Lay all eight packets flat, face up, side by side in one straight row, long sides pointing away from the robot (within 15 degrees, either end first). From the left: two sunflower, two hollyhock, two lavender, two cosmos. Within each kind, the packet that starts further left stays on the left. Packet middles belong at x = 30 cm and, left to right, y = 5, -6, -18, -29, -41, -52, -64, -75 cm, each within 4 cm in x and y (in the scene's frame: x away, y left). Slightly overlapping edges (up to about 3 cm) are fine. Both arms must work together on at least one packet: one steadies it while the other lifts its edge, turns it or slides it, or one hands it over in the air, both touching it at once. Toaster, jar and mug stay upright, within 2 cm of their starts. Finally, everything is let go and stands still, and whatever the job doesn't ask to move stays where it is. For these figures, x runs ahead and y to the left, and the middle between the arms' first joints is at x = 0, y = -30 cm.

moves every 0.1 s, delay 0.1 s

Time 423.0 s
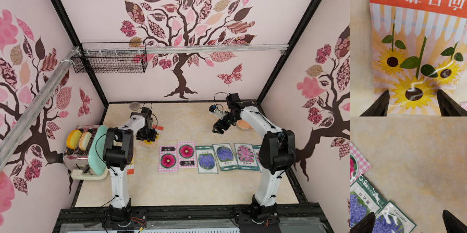C551 R562694389470592525563499578093 L460722380504600508600496493067

L498512467490488501500
L498507475492492501500
L498502479494495500500
L498494482496497500500
L499486486498498500500
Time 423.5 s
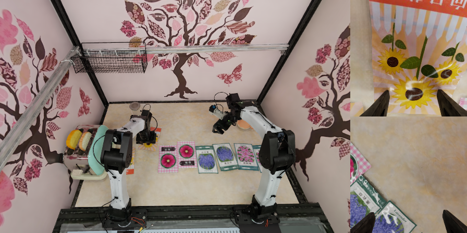C551 R562694389470592525563499578093 L460722376504600508600496502067

L499472489499499499500
L499460490500499499500
L499468491
L499479491
L498494488495499500500
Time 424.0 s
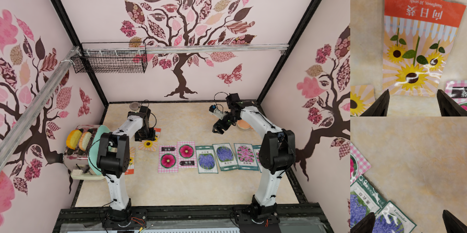C551 R562694389470592525563499578093 L460711377505599513600495502067

L498501487494499500500
L498501489495499500500
L499501491495499500500
L499501493496499500500
L499500495
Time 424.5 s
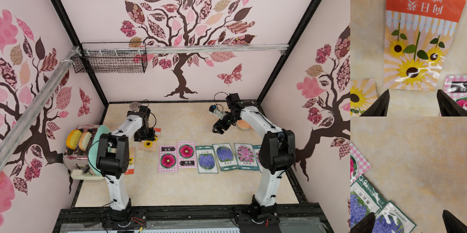C551 R562694389470592525563499578093 L460711374504600509600496503067

L500501498
hold
hold
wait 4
L503490517507502500500
L506479534513504499500
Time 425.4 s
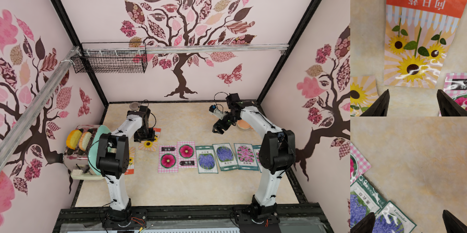C551 R562694389470592525563499578093 L460710374504600508600496503067

L509478547518505498500
L510484552520507498500
L509497542515507500500
L509506542515507500505
L510508546517507500505
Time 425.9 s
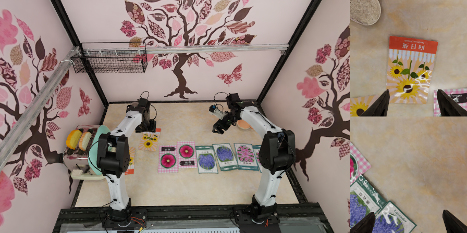C551 R562694389470592525563499578093 L462703390507596528600494498069

L510506543517506500500
L510508544518506500500
L510510542517506501500
L509512540516506501500
L507512529512505502500
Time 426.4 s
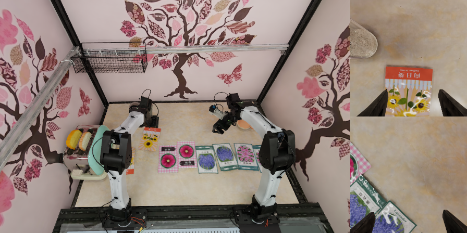C551 R562694389470592525563499578093 L465705404509589545599494492072

L505513523510504502500
L504514519508504502500
L503516517507503502500
L503518514506503502500
L502517512505502502500
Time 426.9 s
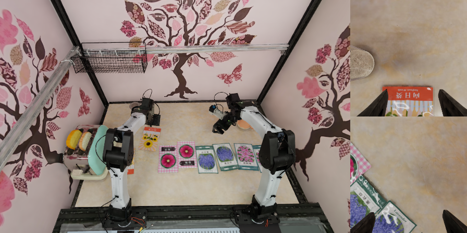C551 R562694389470592525563499578093 L466707410511585552599494489072

L502516512505502502500
L502515512505502502500
L503515511505503502500
L502514508504502502500
L501513506503502502500
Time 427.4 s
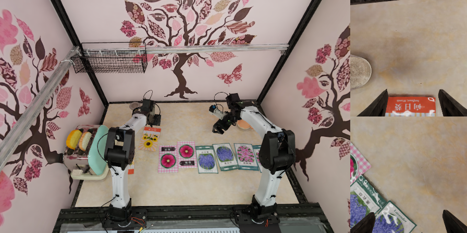C551 R562694389470592525563499578093 L467709414511583555599495488072

L501511504502502502500
L501511503502502502500
L501511502501502502500
L501511502501502502500
L501511501
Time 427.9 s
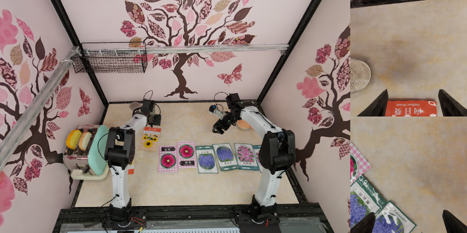C551 R562694389470592525563499578093 L467710415511582556599495487072

L500507500
hold
L499498501
L500497501
hold
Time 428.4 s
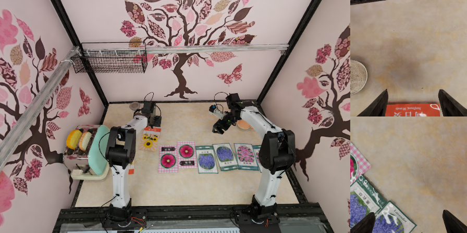C551 R562694389470592525563499578093 L467713415511582557599497485072

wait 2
L499511498
L498522496498499500500
L498528495497499501500
L499528497496499501500
L499523499497499500500
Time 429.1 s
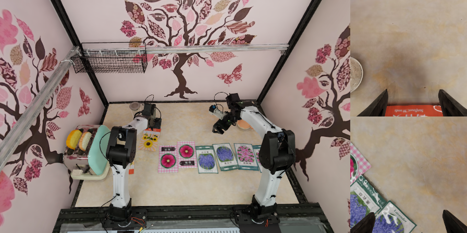C551 R562694389470592525563499578093 L467719413510583554599497486072

L500518499
L499510495
L498507490
L496507479498498500500
L493507469496497500500
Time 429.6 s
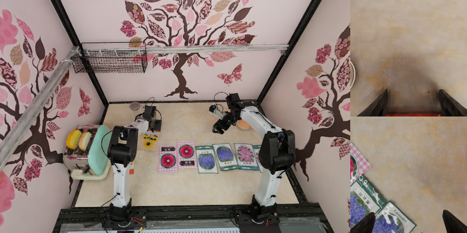C551 R562694389470592525563499578093 L467722414510581558599498486072

L488507457493493500500
L485507450491489500500
L484507446490487500500
L485507445491487500500
L487507445491489500500
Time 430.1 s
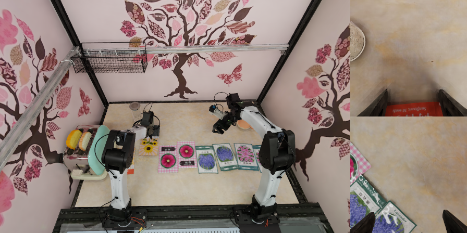C551 R562694389470592525563499578093 L463722399505582556600498494072

L488507445492490500500
L491506445492492500500
L493506445493494500500
L496506451494496500500
L498506457495498500500
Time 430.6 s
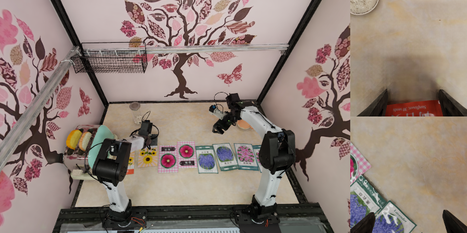C551 R562694389470592525563499578093 L461722382501584554600498501072

L498505468496498500500
L498505476496499500500
L498502487497498500500
L498498495498499500500
L498490500500499499500
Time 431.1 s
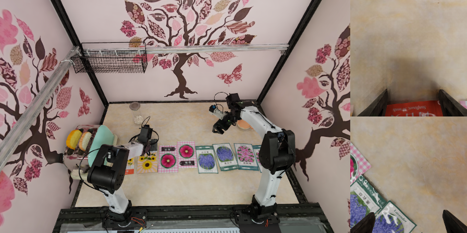C551 R562694389470592525563499578093 L461722377501583555600498501072

L499483505502499499500
L499469506503499499500
L500456508504499498500
L500458508505499498500
L500469506504499499500
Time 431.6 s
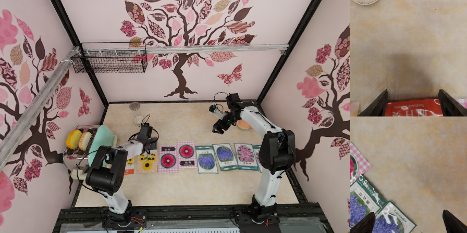C551 R562694389470592525563499578093 L462714379501582557600498501072

L499485500
L498492498
L498491500
L498490501
L499490502
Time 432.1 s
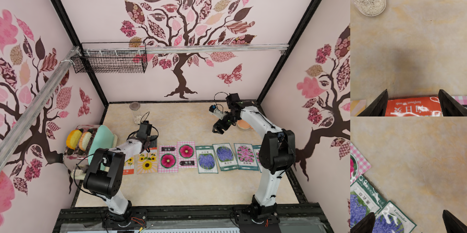C551 R562694389470592525563499578093 L462713378501583556600498501072

L500490503
L500492503
L500496502
hold
hold
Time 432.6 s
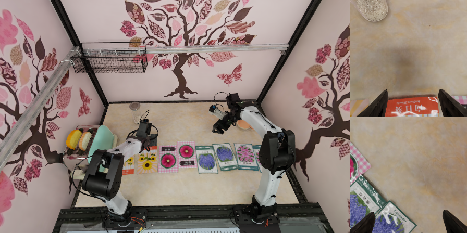C551 R562694389470592525563499578093 L462711379501581558600498501072

hold
L499485500504500499512
L499469500508501498512
L500455500513501497517
L499451499514501497511
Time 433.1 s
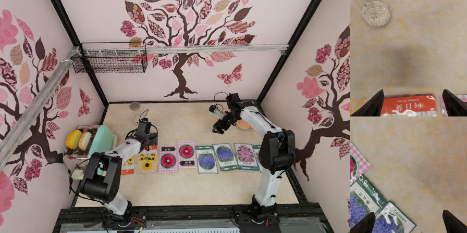C551 R562694389470592525563499578093 L462702380503577564600496501088

L499472498509501499506
L499494497
L498509497
L499513497497501501500
L499512497497501501500
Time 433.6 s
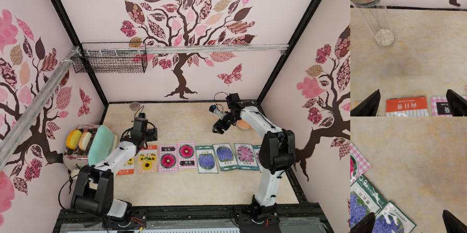C551 R562694389470592525563499578093 L462692380504570572600494501094

L499512497497501501500
L499512498497501501500
L499510499
L500507500
L501504500
hold
